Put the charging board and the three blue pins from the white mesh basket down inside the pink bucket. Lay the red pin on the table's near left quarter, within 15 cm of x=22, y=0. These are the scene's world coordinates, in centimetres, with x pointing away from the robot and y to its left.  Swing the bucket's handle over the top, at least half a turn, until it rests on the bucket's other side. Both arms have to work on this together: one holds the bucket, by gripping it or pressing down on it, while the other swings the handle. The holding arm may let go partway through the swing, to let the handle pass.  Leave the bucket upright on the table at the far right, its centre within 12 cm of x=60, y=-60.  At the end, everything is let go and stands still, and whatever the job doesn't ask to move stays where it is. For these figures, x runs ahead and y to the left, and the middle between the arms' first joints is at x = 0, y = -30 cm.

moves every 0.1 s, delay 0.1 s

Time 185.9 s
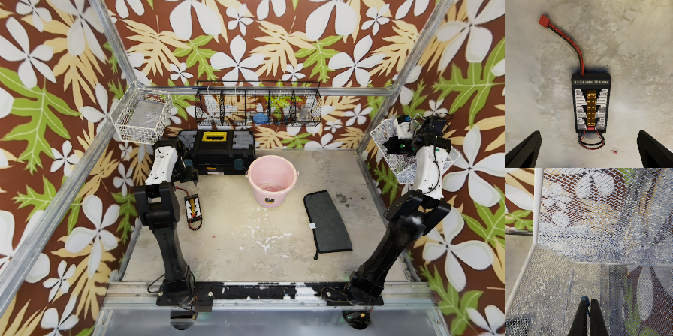C552 R643659406493569572600508502002 L427691374497600497595503531089

R511490489502506496500
R511489490502505496500
R510492491501505497500
R510496491501505497500
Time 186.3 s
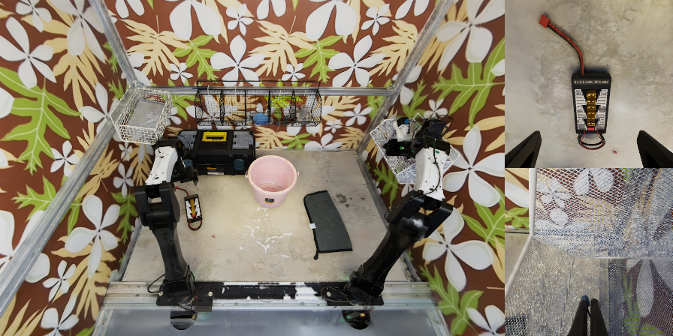C552 R643660405494568573600506502002 L427691374497600497595503531089

R510498491501505497500
R510498491500505498500
R510497491499505498500
R510497491499505499519
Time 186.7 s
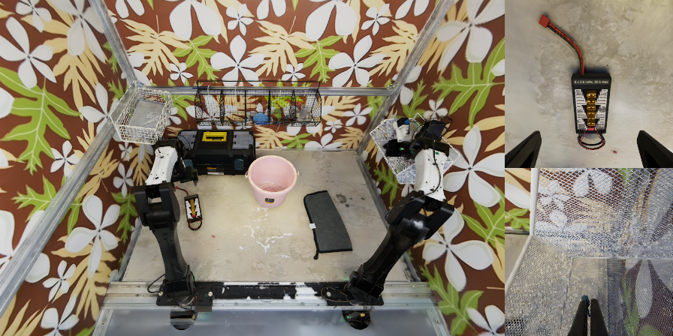C552 R643660405495567574600505502002 L427691374497600497595503531089

R510497491499505499519
R509497491499505499512
R508498491499505499500
R507498492499504499500
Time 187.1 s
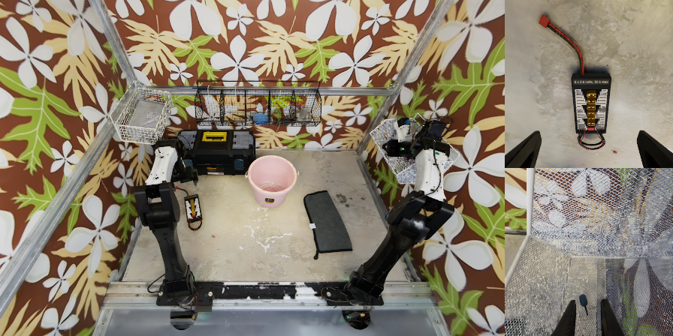C552 R644660404496567574600505501020 L427691374497600497595503531089

R505498494499503500500
R503498497
R500499498
R499499498
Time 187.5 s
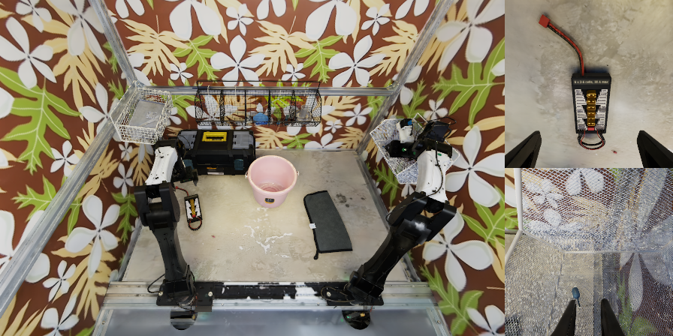C552 R646660403499567574600504498020 L427691374497600497595503531089

R499499499
R499499499
hold
hold
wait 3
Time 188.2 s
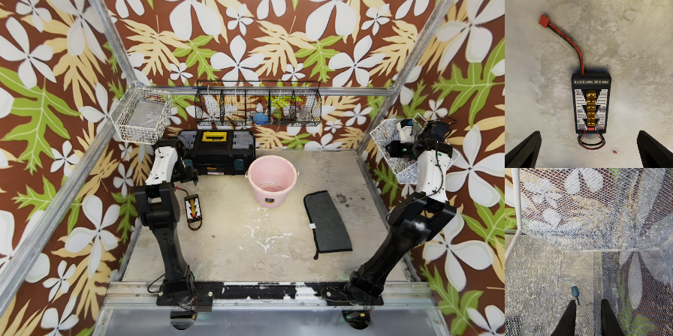C552 R646660402499568574600504498020 L427691374497600497595503531089

hold
hold
hold
R499496501
R499492502
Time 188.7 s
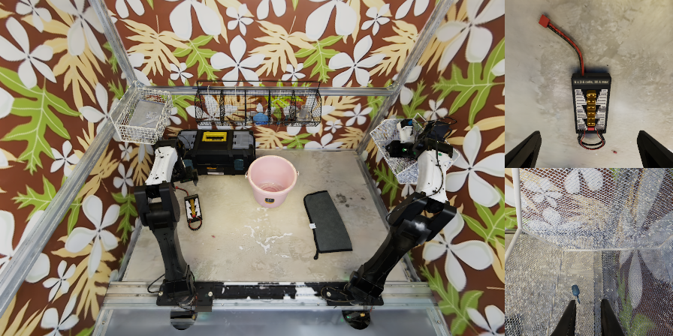C552 R646660402499568573600504497020 L427691374497600497595503531089

R496490507500495499500
R493488514502490498500
R489497522501485497500
R484510523499482498500
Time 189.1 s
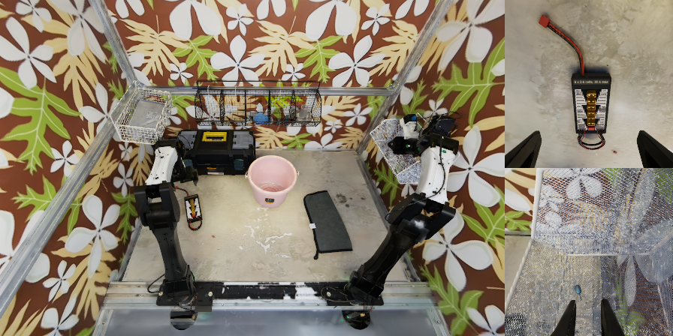C552 R646653402499568574600503499020 L427691374497600497595503531089

R482516521498482499500
R484517515499486500500
R484514511500489500500
R487512510502491500500
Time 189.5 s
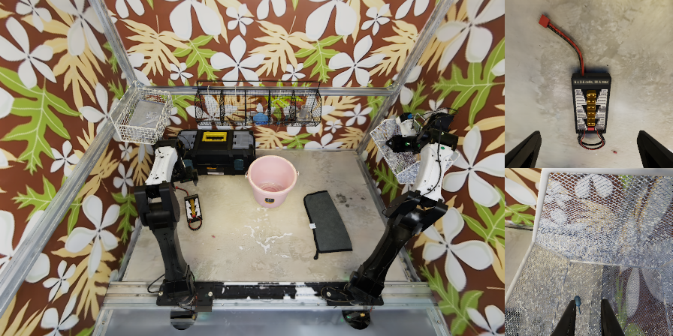C552 R646656405493570571600502508020 L427691374497600497595503531089

R488511510503492500500
R490506511505493499500
R491501510506494498500
R491503509505494499500
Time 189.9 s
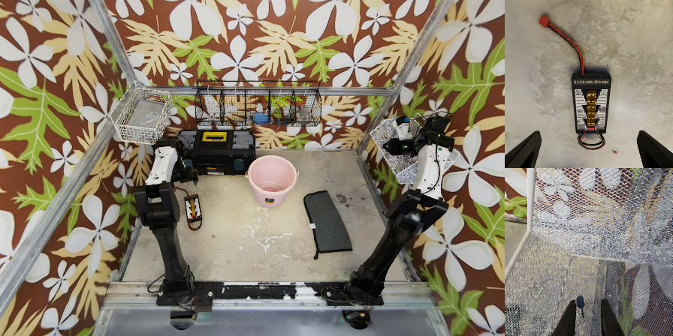C552 R645660405491571570599503510020 L427691374497600497595503531089

R492506509504494499500
R492506509503495499500
R492505509503495499500
R492505508502495500500
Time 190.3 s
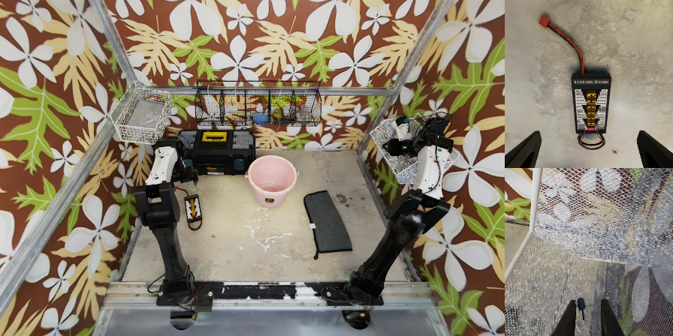C552 R645660406490570571599502511020 L427691374497600497595503531089

R492505507502495500500
R492505507502495500500
R492505507502496500500
R493505506501496500500
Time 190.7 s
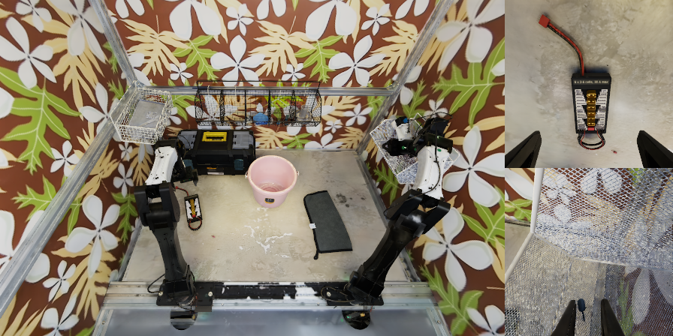C552 R645660406490569572599502512020 L427691374497600497595503531089

R494505504
R495505503
R497504502
R499504502
